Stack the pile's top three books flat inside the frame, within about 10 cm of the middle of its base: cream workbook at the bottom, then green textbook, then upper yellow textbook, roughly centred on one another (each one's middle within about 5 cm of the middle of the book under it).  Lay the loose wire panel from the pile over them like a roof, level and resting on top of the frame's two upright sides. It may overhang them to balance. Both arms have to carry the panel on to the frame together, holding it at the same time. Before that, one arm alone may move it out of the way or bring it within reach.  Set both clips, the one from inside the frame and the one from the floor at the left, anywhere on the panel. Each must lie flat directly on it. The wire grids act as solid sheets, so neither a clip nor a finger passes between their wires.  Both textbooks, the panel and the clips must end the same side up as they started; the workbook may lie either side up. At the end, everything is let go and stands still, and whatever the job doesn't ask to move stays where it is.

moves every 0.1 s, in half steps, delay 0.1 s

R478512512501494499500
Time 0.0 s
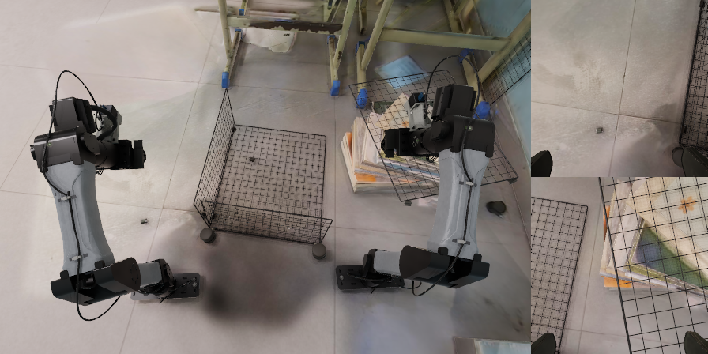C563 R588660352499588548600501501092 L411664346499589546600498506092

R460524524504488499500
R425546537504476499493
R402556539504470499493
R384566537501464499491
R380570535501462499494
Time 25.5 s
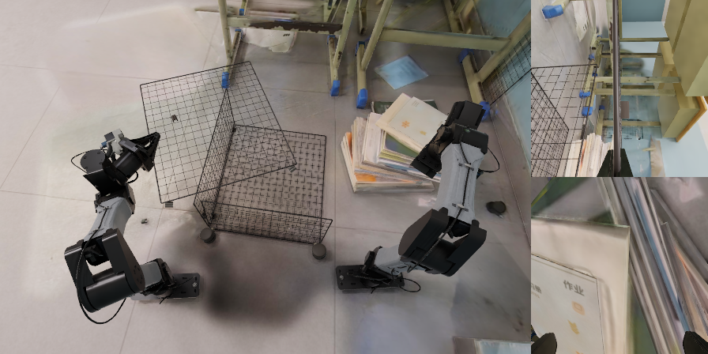C563 R623682361528587540441549436092 L422669374554503584500400503003

R503530489487502501500 L428470490503526497498
R503530489487502501500 L441478495499518496498
R503530489487502501500 L468480495499514496498
R503530489487502501500 L486478494500510497498
R503528489487502501500 L496478496500508497498
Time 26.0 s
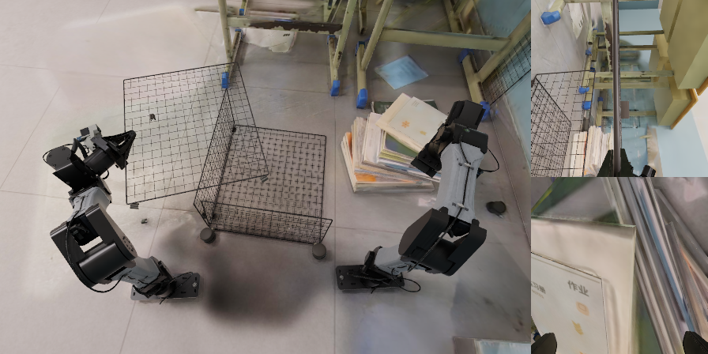C563 R623683361529587540441549436092 L408667374560501580500400501003

R502526490489502500500 L494478497500506497498
R502518490492502500500 L492478500
R500510494494502500500 L492478500
R500504497 L492484500
L494492500
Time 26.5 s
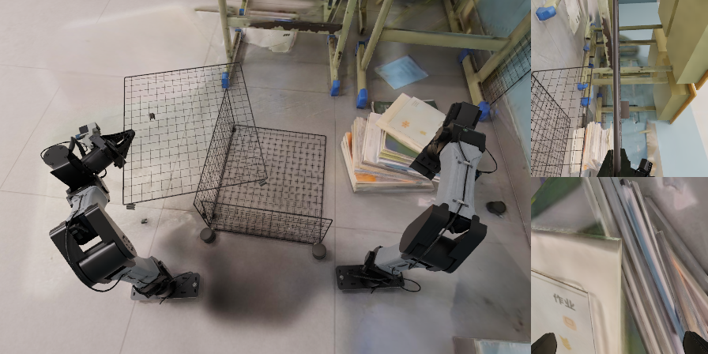C563 R623686360529589535440546435092 L408665373563500578501400500003

hold
hold
hold
hold
hold
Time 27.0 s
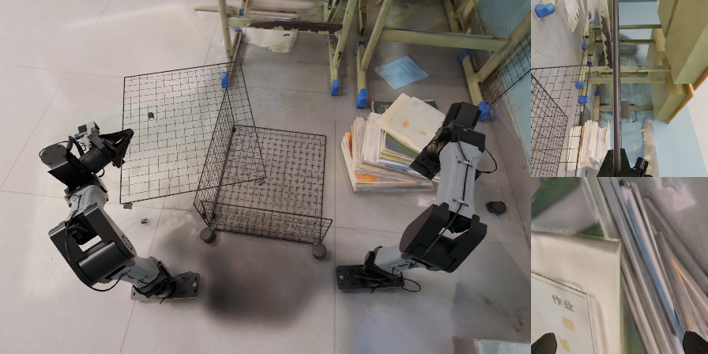C563 R623686360529589535440546435092 L408664373563500578499400501003

R501522504501500499500
R504544510506500497500
R503568509
R500574503
R495570480497498503500
R490576457488496508500
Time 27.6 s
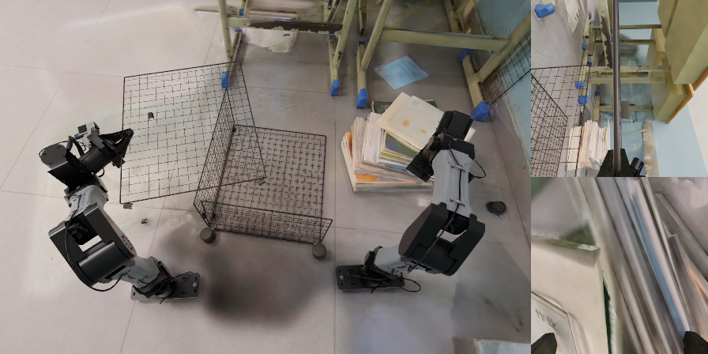C563 R625692363534584542442554439092 L408664373563500578499400501003

R488576437481494512500
R486574420477494516500
R489568406475496518500
R491566402475498515500
R495564404475500515500
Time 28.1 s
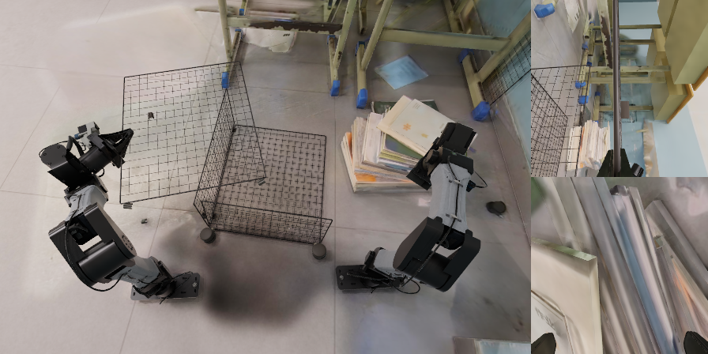C563 R625693357534582546445557439093 L408664373563500578499400501003

R495562404475502515500
R493532419474504516500
R491500432473506515500
R500476459487508504500
R516452488508506488500
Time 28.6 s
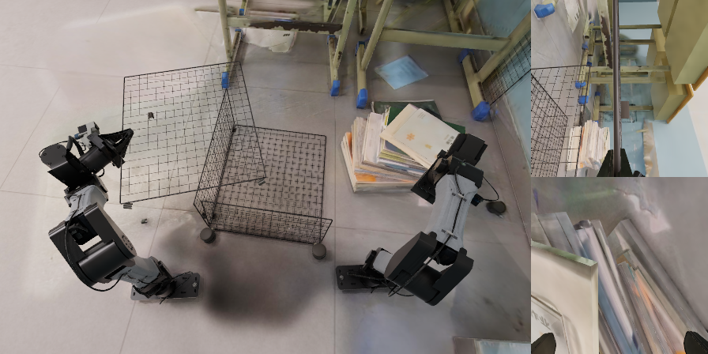C563 R623692345530587539442549435093 L408664373563500578499400501003

R527450508534506466494
R530446518556506448494
R518464508560506444493
R506486497551504449500
R503496497546502452487
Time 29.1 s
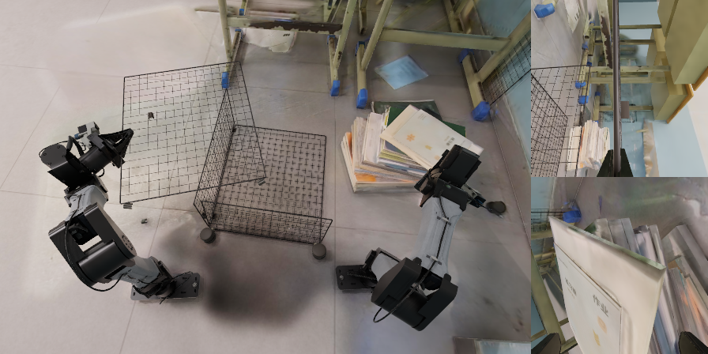C563 R628685349552560561458580457084 L408664373563500578499400501003

R507492502546502452489
R507494502537500457487
R506500500528500466491
R503514497515500478492
R500530500503498486500
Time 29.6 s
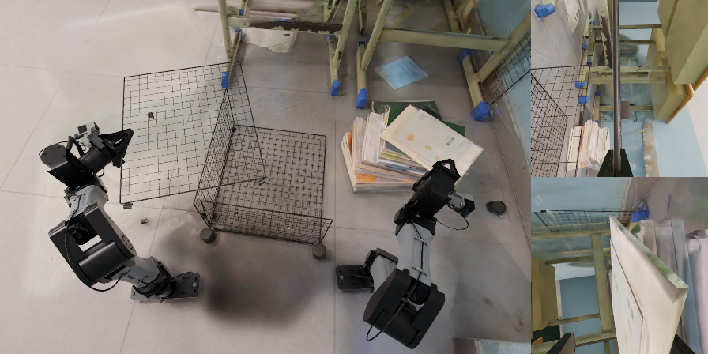C563 R630683350565519574484598489064 L408664373563500578499400501003

R500526500497498491500
R499508501497498494500
R499494501500498494500
R499488501502498493500
R499488501502498493500
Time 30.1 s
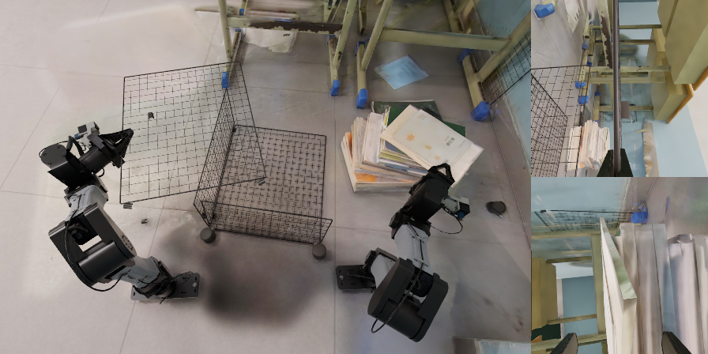C563 R630688350565517574486598489061 L408664373563500578499400501003

R499490501500498494500
R499494501
R499494501
R499494501
R500496500
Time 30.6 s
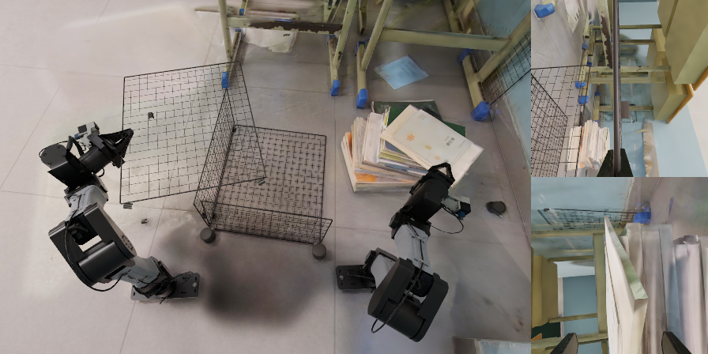C563 R630687350566516574488599489061 L408664373563500578499400501003

hold
hold
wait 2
R500500494501508501481
R500502489501516501481
R499500490501512501476
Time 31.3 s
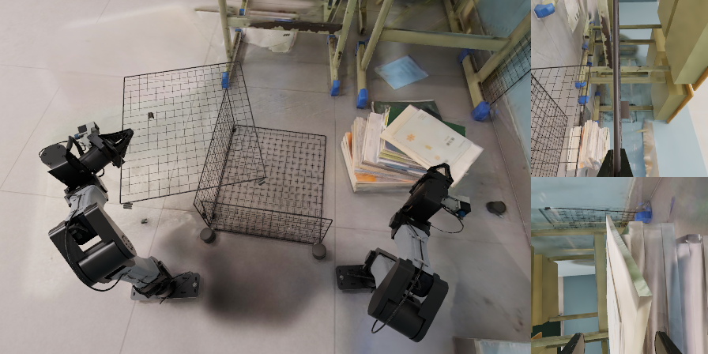C563 R629687350566516574489599489047 L408664373563500578499400501003

R502500493501508501485
R503500494500506503479
R502504496498504504485
R502498496498504504480
R503490497500504503486
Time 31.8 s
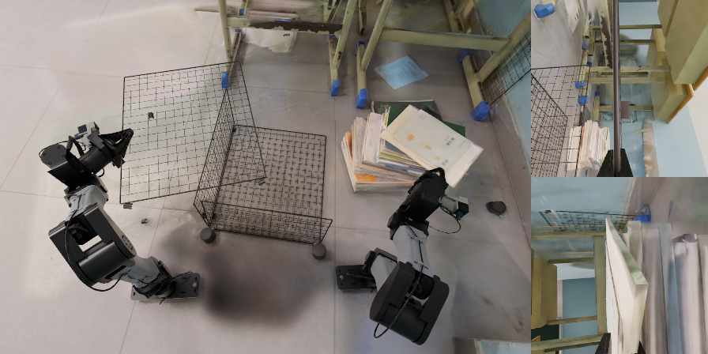C563 R629687350567516572489599489011 L408664373563500578499400501003

R503480497499504501493
R504486499491502503495
R504470499491502503495
R503456500493502501500
R504448502
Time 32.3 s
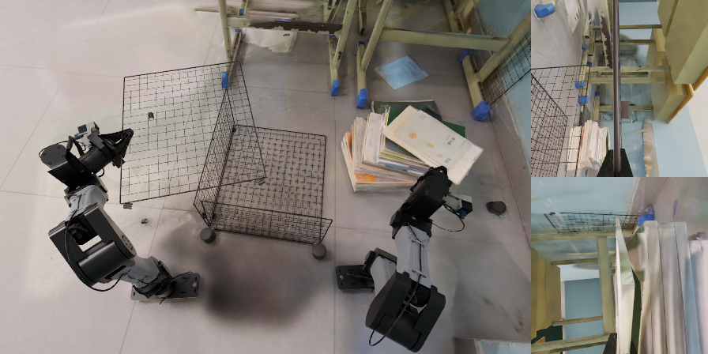C563 R629682349567517572487598489006 L408664373563500578499400501003

R504440502
R506440503504502496496
R506442503507502493496
R504448502510502493496
R504450502510504493496
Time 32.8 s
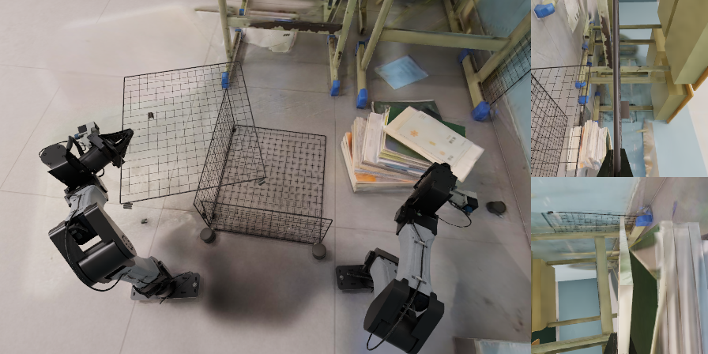C563 R629678349567521571486598485005 L408664373563500578499400501003

R504452502510504493496
R504452502510504493496
R504452502509502495496
R504452502509502495496
R504456502510502496496
